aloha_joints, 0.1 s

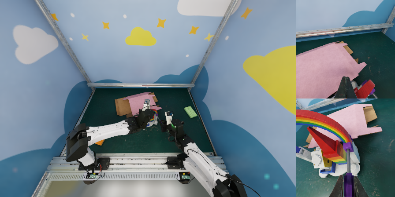R joints 21 50 17 3 -11 17, 266 -172 119, 74 47 -48, 34 -88 -35, 14. L joints -62 102 74 0 -43 -23, 338 -71 214, 91 -23 -35, -23 -97 4, 0. Camera -52 -56 800, 63 -2 -78, -1 -100 2
[-1.080, 1.786, 1.285, 0.005, -0.756, -0.397, 0.00, 0.374, 0.866, 0.304, 0.049, -0.192, 0.305, 0.16]

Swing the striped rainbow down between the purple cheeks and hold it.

[-1.083, 1.804, 1.270, -0.043, -0.728, -0.400, 0.00, 0.378, 0.915, 0.310, 0.119, -0.188, 0.307, 0.00]
